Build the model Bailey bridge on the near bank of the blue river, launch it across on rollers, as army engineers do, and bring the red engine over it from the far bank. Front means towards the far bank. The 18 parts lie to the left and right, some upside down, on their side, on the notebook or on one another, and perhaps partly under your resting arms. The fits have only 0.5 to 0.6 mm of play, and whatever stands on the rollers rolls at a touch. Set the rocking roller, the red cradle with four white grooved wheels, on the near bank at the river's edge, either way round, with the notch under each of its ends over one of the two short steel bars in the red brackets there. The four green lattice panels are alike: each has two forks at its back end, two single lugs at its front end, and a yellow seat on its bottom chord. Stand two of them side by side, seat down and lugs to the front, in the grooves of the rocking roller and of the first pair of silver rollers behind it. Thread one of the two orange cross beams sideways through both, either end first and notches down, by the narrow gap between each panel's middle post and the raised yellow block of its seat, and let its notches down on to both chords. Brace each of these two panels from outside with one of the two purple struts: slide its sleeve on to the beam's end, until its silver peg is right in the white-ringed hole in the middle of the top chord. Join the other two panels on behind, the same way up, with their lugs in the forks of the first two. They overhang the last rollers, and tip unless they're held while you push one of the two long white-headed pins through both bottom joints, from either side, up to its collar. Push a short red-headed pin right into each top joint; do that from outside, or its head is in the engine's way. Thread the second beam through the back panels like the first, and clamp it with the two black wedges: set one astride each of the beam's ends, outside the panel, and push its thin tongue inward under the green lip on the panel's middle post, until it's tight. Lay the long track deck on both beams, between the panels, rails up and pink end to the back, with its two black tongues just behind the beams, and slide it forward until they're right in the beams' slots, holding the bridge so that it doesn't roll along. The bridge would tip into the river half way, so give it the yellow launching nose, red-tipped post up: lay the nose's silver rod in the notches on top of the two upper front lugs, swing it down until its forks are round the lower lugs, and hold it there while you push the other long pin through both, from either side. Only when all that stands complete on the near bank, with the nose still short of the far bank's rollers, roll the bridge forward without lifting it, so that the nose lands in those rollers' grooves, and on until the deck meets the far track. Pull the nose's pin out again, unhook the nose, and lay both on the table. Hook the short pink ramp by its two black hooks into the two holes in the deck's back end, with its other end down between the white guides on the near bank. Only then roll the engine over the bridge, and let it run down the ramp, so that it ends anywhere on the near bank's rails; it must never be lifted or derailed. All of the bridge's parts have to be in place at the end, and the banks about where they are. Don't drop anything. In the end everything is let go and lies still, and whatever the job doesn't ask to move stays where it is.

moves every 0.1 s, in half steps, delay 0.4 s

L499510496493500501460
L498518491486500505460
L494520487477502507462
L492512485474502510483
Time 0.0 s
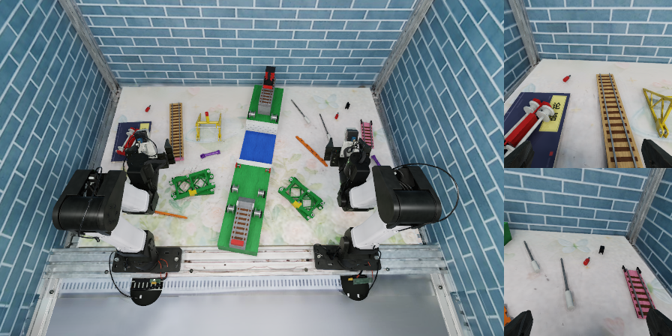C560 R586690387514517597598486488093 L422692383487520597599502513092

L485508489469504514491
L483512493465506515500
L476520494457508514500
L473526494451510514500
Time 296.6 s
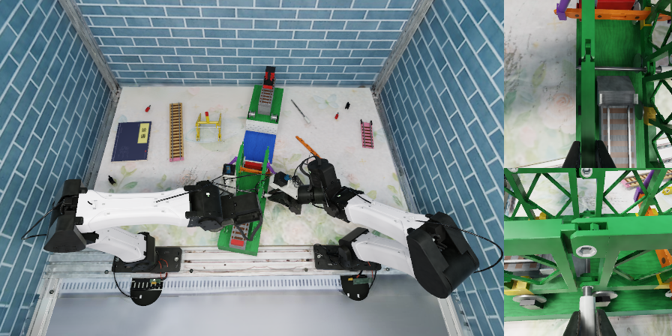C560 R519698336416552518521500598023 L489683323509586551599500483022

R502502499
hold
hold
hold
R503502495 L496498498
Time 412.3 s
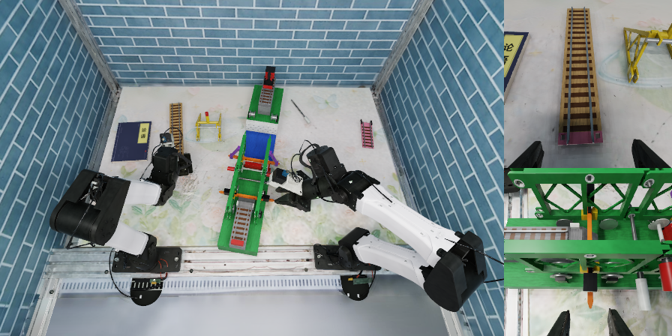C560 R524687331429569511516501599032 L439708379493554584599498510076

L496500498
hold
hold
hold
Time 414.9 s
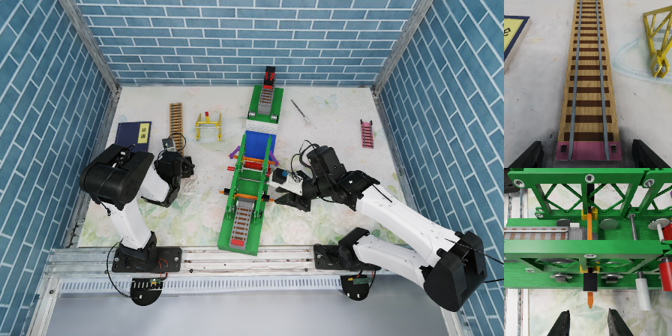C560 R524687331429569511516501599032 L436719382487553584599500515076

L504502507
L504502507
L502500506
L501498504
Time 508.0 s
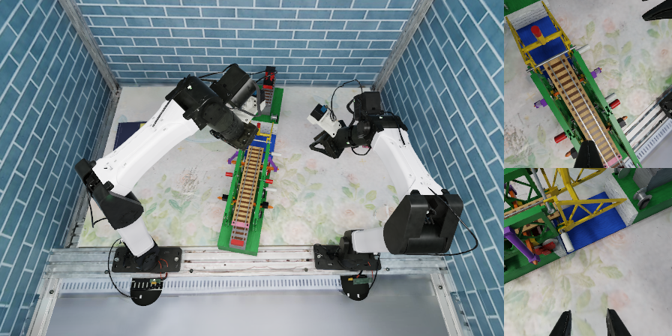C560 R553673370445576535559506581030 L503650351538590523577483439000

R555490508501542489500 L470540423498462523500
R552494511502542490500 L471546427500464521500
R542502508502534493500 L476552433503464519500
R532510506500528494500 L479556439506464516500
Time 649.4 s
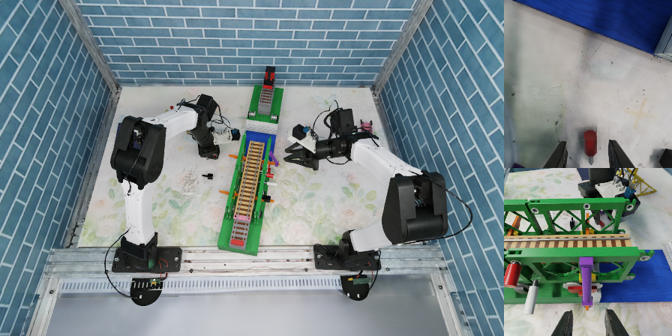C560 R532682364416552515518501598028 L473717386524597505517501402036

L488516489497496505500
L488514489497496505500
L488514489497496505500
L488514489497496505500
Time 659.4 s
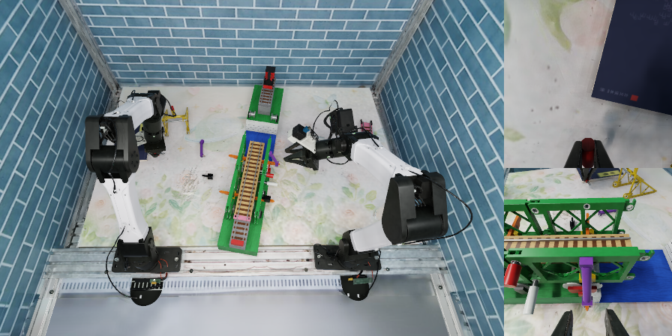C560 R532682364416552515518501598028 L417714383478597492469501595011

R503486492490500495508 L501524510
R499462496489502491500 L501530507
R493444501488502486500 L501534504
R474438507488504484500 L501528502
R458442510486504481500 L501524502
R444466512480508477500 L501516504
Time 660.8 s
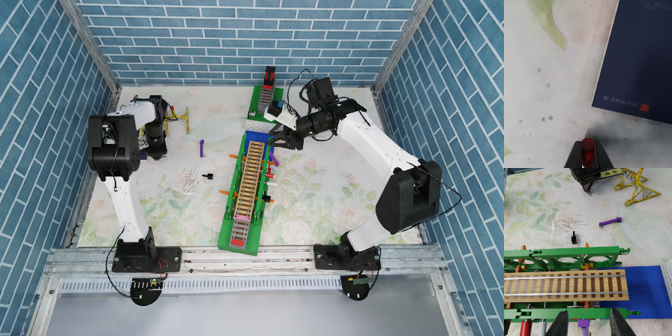C560 R516667369425565510518506598035 L417720383478597492469500595011

R445514522497510487500
R441518527497512487500
R454512527499510490500
R447522522498510489500
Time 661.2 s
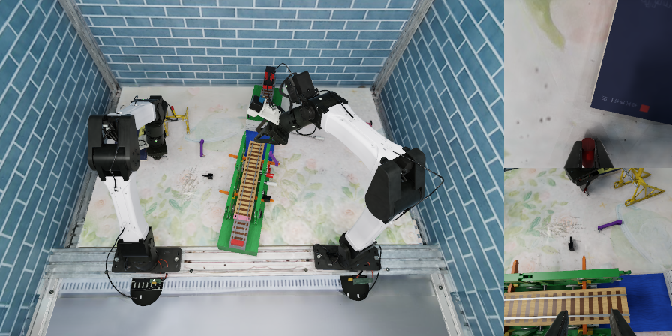C560 R506668372429570509520508598035 L417720384478597493469500595011

R444524525499512487500
R453514525502510490500
R445524522499510490500
R444530525501512489500
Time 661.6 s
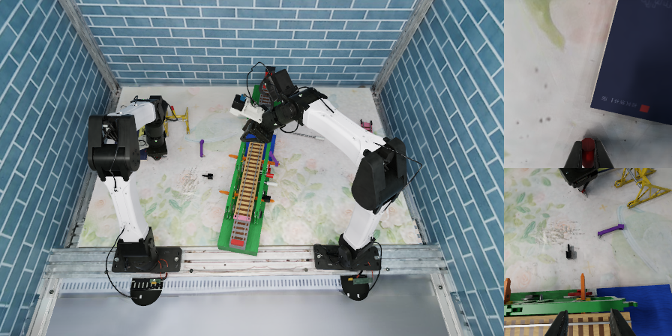C560 R497671374433574509522509597035 L417720383478597493469500595011

R456522525501510492500
R450532522502510490500
R446536526502512490500
R456524523503510492500
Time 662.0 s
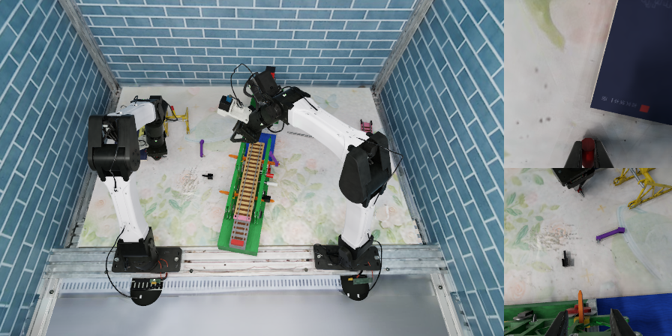C560 R489674377437577510525508596035 L417720383478597493469500595011

R449534521502510493500
R450540522503510492500
R440550529505512493500
R434562528505510490500
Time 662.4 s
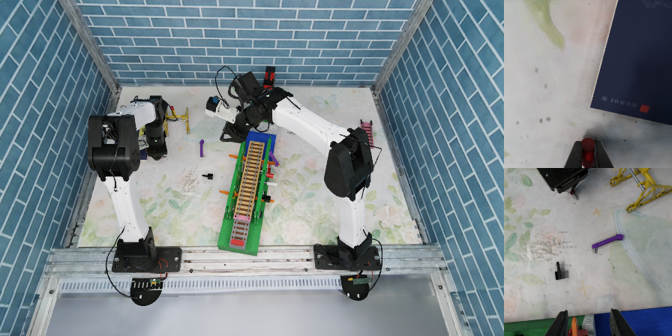C560 R480679380440579511528507596035 L417720383478597493469500595011

R437570526506512492500
R443566529508512493500
R462544523507510496500
R469536525508510501500
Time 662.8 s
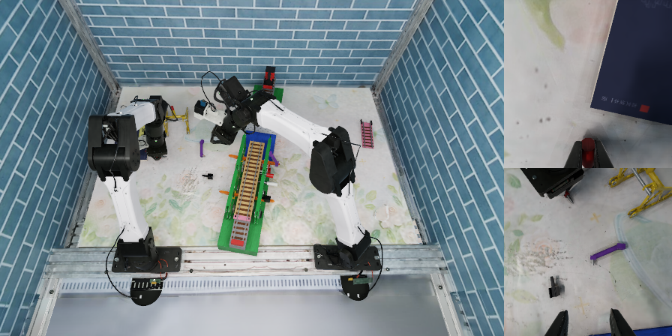C560 R472686382443582512530506595035 L417720383478597493469500595011

R473530524510508502500
R472532522510508502500
R476534515506506500500
R479536510504506499500
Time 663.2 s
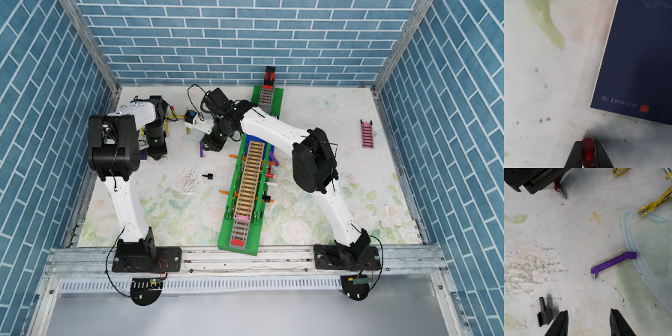C560 R465697384448584514533505594035 L417720383478597493469500595011

R482528510504504499500
R485522510506504500500
R485522510506504500500
R487522509506504500500
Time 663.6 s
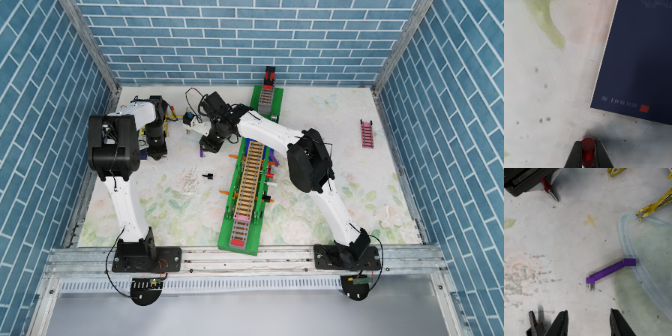C560 R463702385448584516535504594035 L417720383478597493469500595011

R490526506504504499500
R491532502
R493532501
R496530501
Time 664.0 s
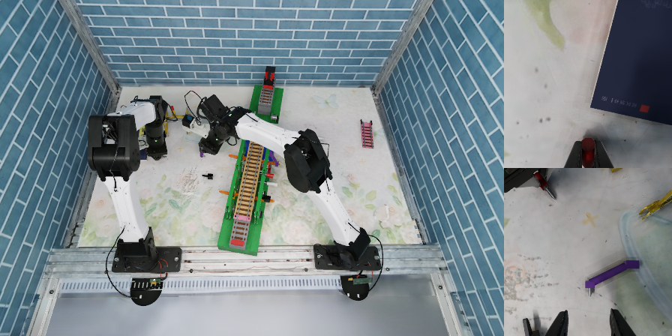C560 R462704386448584517535503594035 L417720383478597493469500595011

R497526500
R497524500
R497524500
R497522500
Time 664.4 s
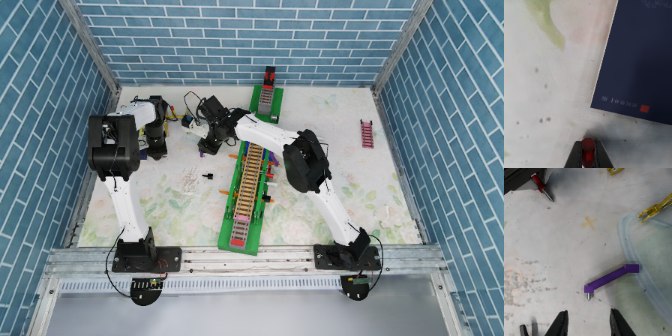C560 R461705386448583518535502594035 L417720383478597493469500595011

R499520498
R500516500
R501506502
hold
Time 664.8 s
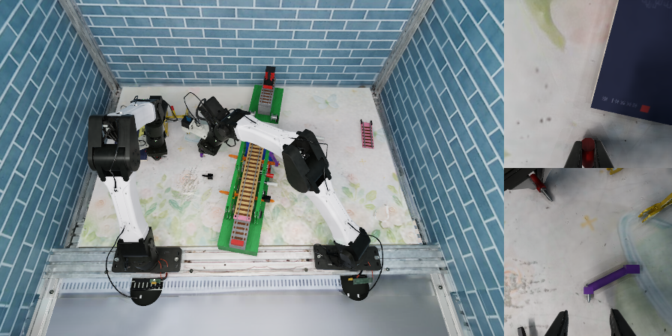C560 R461706386448583518536502593035 L417720383478597493469500595011

R500496503
hold
hold
R497502503 L500500500500500500520
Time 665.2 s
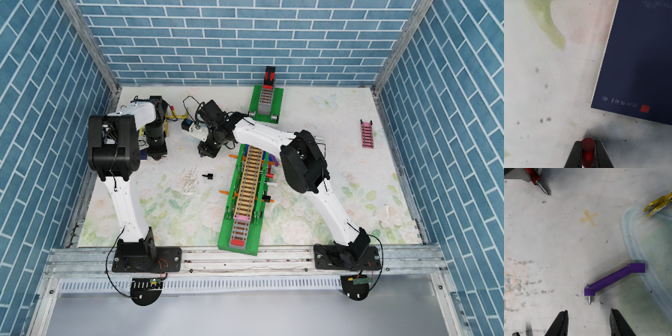C560 R461709386449584519537501593035 L417720383478597493469500595011

R494508505 L500500500500500500520
R490522506 L502498499497500500516
R485530508500502500500 L503498497
R484528509 L505490496
R479522510 L504484499
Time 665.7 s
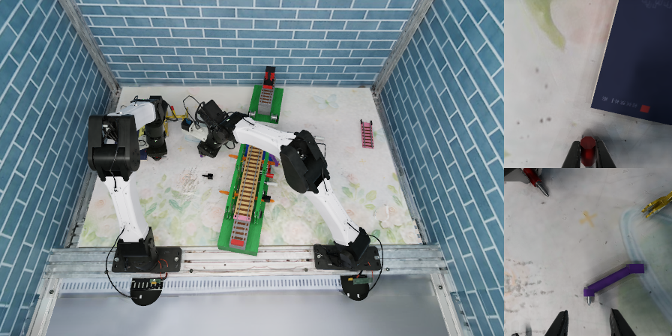C560 R461709386449584519537501593035 L417720383478597493469500595022

R479510510504500505500 L504468499500500500500
R479504510504500505500 L506456500500500500500
R484496509504500505500 L507456505
R484490509505500506500 L508452512
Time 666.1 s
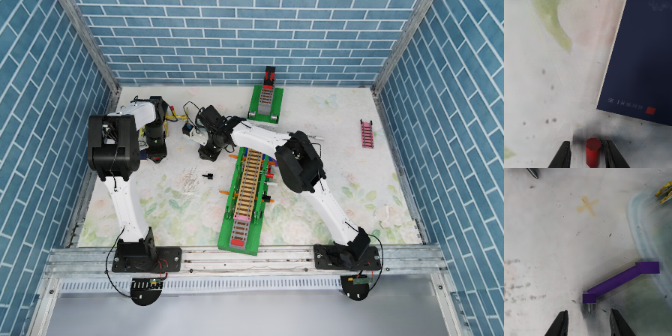C560 R461716386452586518537502593035 L417720382478597491469502595030

R485486508505500506500 L508454512507502499500
R487488506 L509452516510502499500
R490492504 L507454518510502499500
R491494502 L507452518511502501500
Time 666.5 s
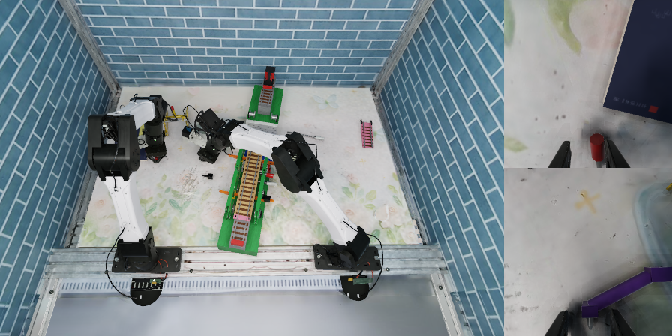C560 R460720387452586518538502593035 L417718381478597488468505595030

R493496501 L507452520513502499500
R493498501 L507456518511502501500
R493500501 L506460516511502501500
R494502500 L505466514510502499500
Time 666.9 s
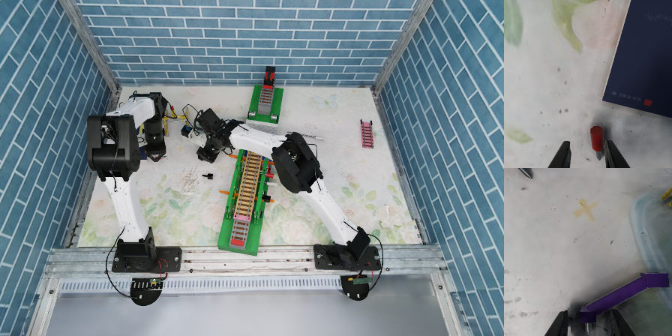C560 R459719387450585519538501593035 L417715381478597487468505595030

R496502501 L506470513510500499500
R497502500 L505470514510500499500
R496502498 L505470514510500499500
L503474513510500499500
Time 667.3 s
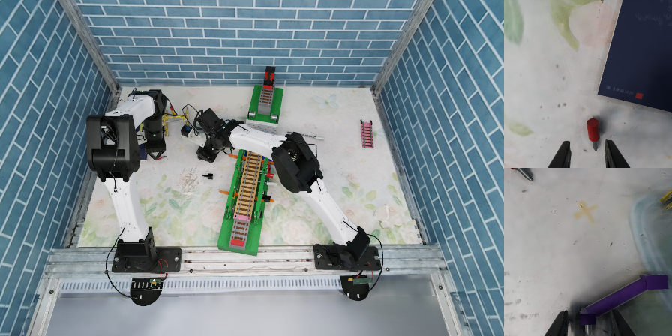C560 R458719387450584519538501593035 L418713382478597488469504595030

L504482507507502499500
L503494503
hold
L501506502
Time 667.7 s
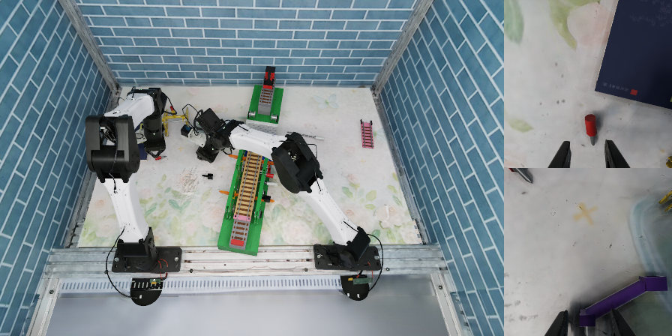C560 R458719388450584520538501593035 L418711383478597491469502595030

L501506502
L500506500
L500506500
L500506500
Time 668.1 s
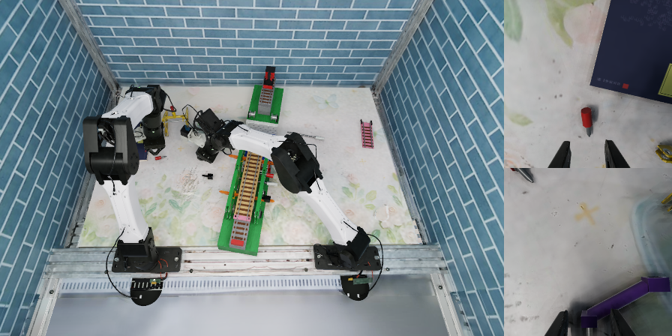C560 R458719387450584520538501593035 L418708384477597493469499595030

L500506500
L500506500
L502506499
L502504499
L500504497
L500504497
R500500500499500498464 L500504497
R500500500499500498464 L500504497
R500498500499500498486 L500504497
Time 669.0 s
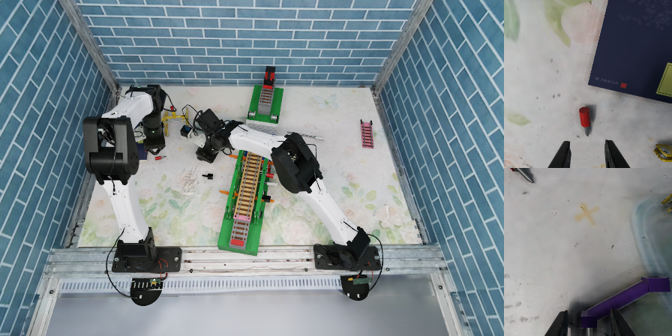C560 R458719387450584520538501593035 L418708384477597494469499595030

R503498497499500498489 L502504499
R503498497499500498489
R503498497499500498489
R503498497
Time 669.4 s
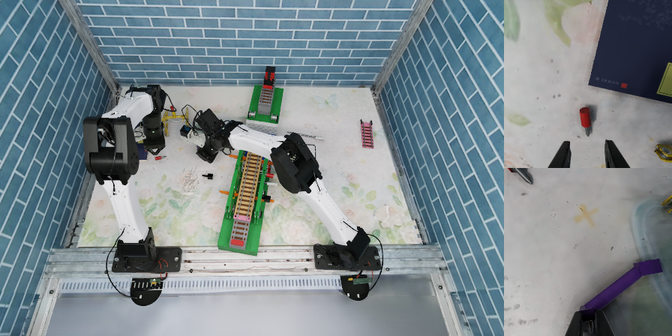C560 R457719388450584520538501593012 L418709384477597494469499595030

hold
hold
hold
R510482496497500497490
R519468497
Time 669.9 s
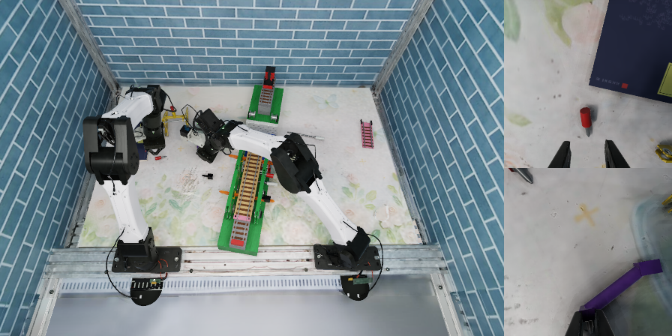C560 R457719388450584520538501593012 L418709384478597494469499595030

R517448498
R515430502501502502490
R512430505
R508434509505502506490
R501436513508502509490
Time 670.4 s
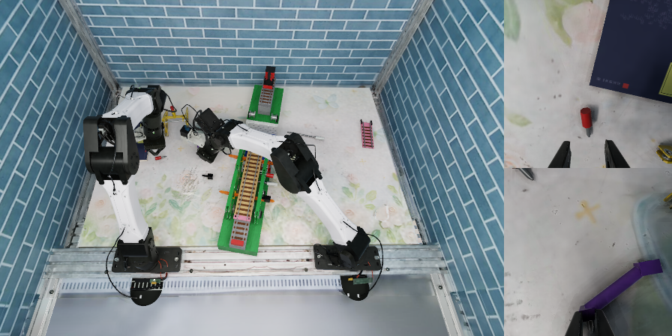C560 R458719387451585518538502593012 L418709384478597493469500595030

R496436517509502511490
R496436517509502511490
R496436517509502511490
R495440518509500511490
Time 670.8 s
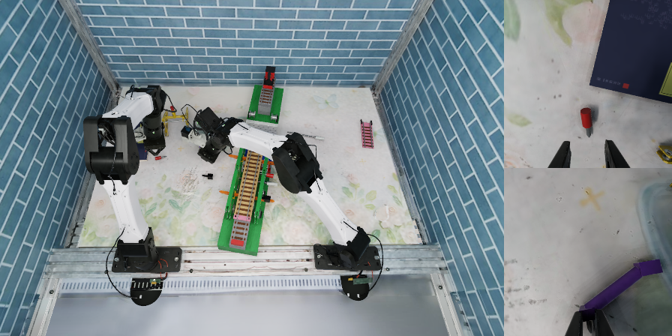C560 R460718385454588516538503593012 L418709384478597493469500595030

R493456514508500509490
R494480508504500505490
R497500505
R498508504
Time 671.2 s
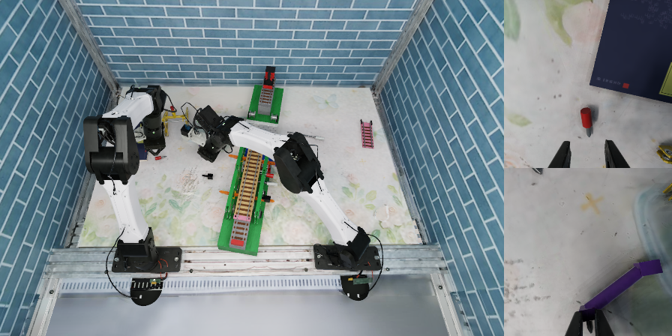C560 R460715385453587517538503593012 L418709384478597493469500595030

R498510504
R500510503
R500510503
R500512503
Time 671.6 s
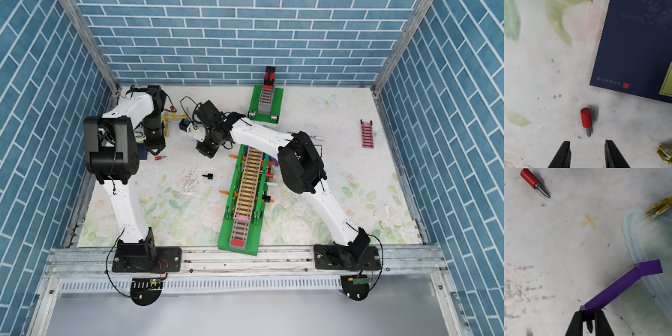C560 R459709386450585519538501593012 L418709384478597493469500595030

R501512502
R500512500
R500512500
R499512498
R500512497
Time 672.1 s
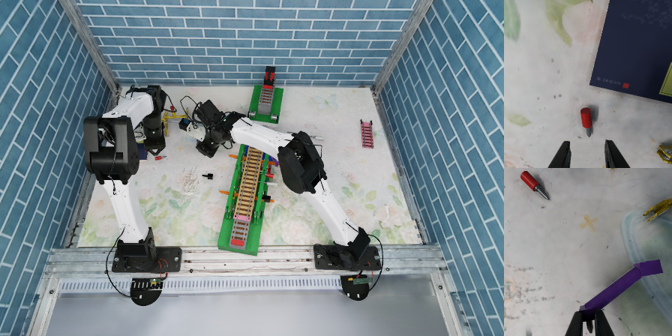C560 R459709387450584519538501593012 L418709384478597493469500595030

R500514497
R502514496
R502512496
R500508497
R500502497
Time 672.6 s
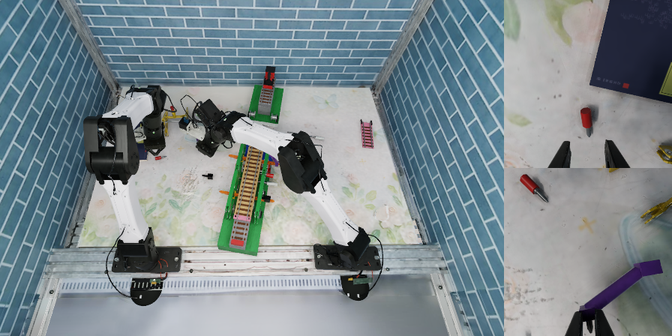C560 R459708387450584520538501593012 L418709384478597493469500595030

hold
hold
R506492495497498500490 L496490498497506497500
R513484491494498500490 L492480497493512495500
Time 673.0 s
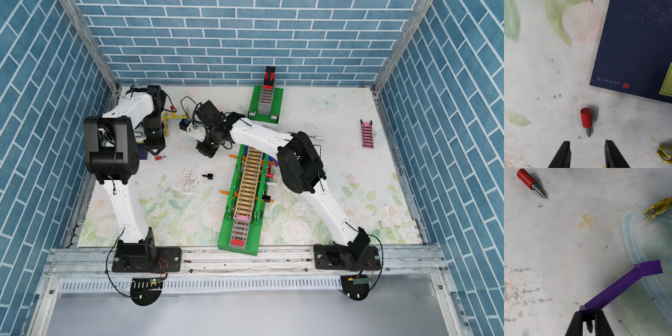C560 R459710387450585519538501593012 L418709384478597493470500595030

R528452489491500502490 L486460502491526489500
R543420489487500503490 L481442509492538485500
R552392486485502508490 L478442508494540484500
R552366484488502513490 L483450499494540487500
R545350479490500516490 L490454495494540487500
R530382476493498514490 L495464494496530490500
R533400468489498512490 L495460497499530490500
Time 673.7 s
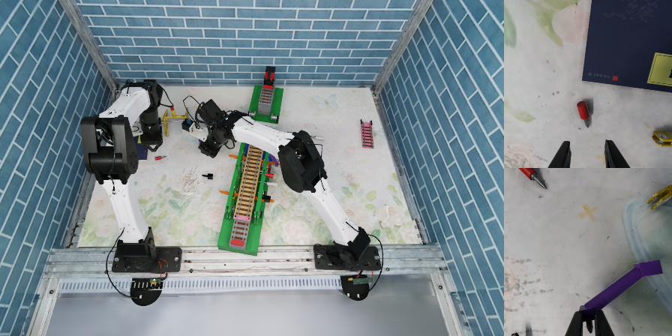C560 R462710386452586515538506592012 L417704386481598494481502598030

R538406464485500510490 L493460498501530489500
R549394462482500513490 L493452501502532487500
R542402469486502512490 L494456502503526492500
R542394463486502515490 L496456498503526492500
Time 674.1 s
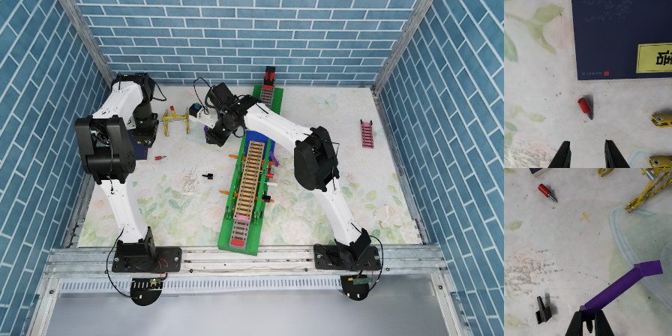C560 R468694386447584512539511591012 L416700386486599493498506600030

R543396455485500516490 L497456497505528490500
R550394445480500517490 L497452497506532489500
R544412453483500514490 L496454501508524491500
R546416449481502514490 L497452500509526492500
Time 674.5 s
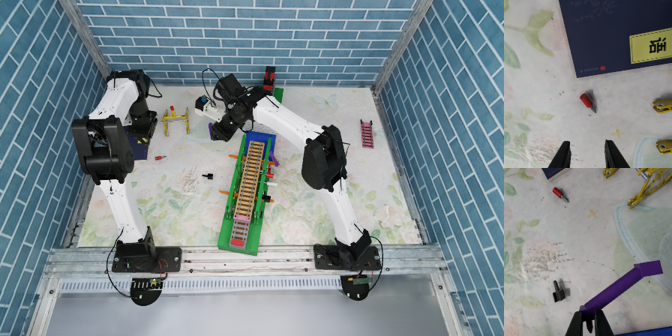C560 R473686384444582507539519590012 L416697386490599493512508599030

R546420441478500514490 L499446498511528491500
R554418431471500515490 L500444497511532491500
R545426442478500514490 L497446500512526492500
R547422435476500515490 L499444498512526492500
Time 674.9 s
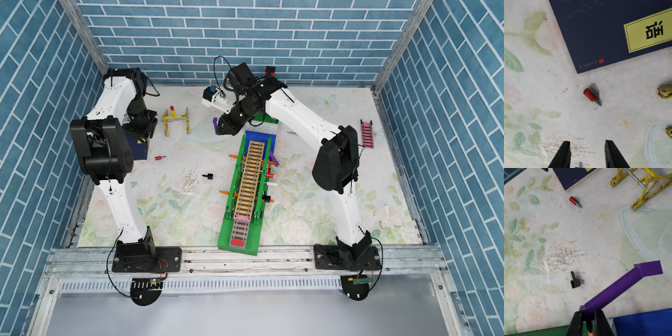C560 R478674381438578503538527588012 L416695385494600493525508596030

R549424425473500518490 L500446497512528489500
R554422416469498519490 L502444496512532489500
R543432433476500515490 L500448497513524491500
R539432429473498518490 L502446496515528492500
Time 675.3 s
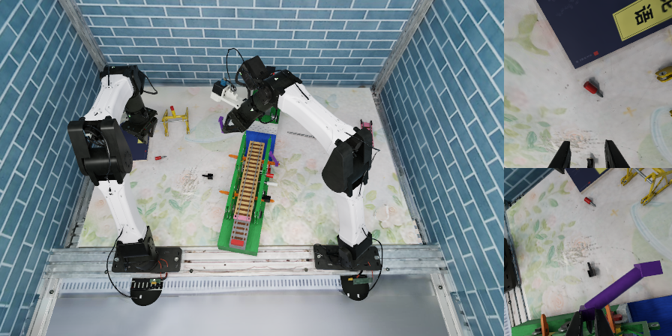C560 R484666376433575497537537585012 L417692385498600493538507592030

R540438418467498520490 L502444496515532490500
R544442414465498520490 L502444496515532490500
R543436404463498524490 L506440495516538488500
R537430396460496530490 L509440492518544487500
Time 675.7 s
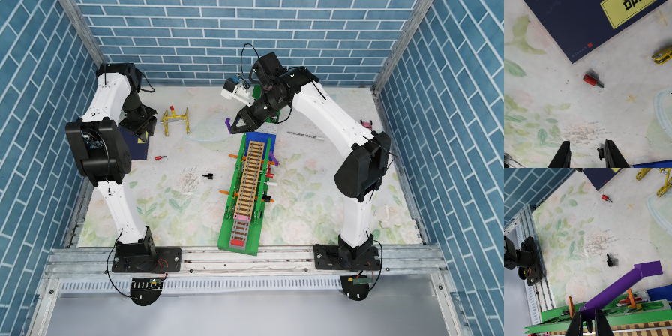C560 R490658369428569490535548580012 L418690384502600494551504586030

R519448388457492533490 L514436488519550486500
R499462389455492534490 L514436488521554484500
R477484403460492530490 L514436488522554483500
R461498419463492527490 L516438488522554483500
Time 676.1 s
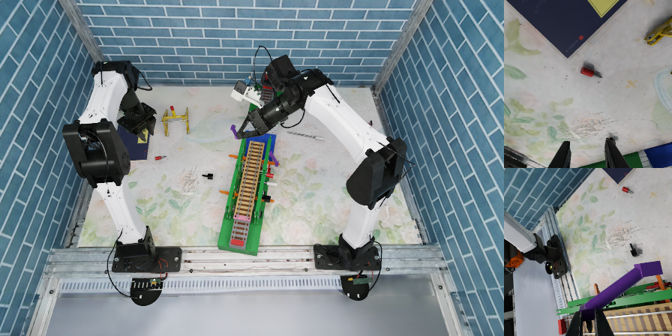C560 R496653360423561480531563571012 L420686383507600495564500577030

R453500437472490522490 L518440490525554483500
R454502453479492518490 L521442490527556485500
R467492468486496515490 L521442490529556485500
R478492474489496509490 L521444490529554485500
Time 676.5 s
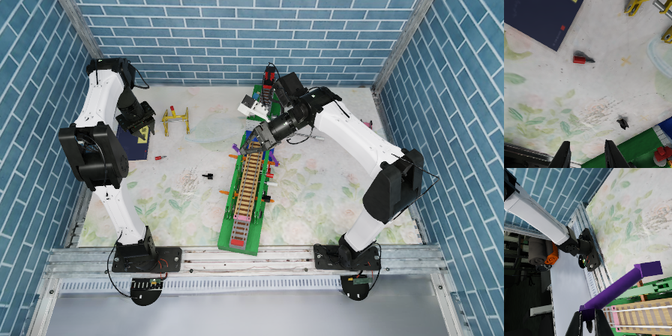C560 R496654346417546468523580555012 L422682381513599496581492559030

R491486481494498508490 L522448492529554485500
R498482483495496507490 L525452492529554485500
R501486480497496505490 L525456492529552485500
R503486479497496505490 L525458492529546488500
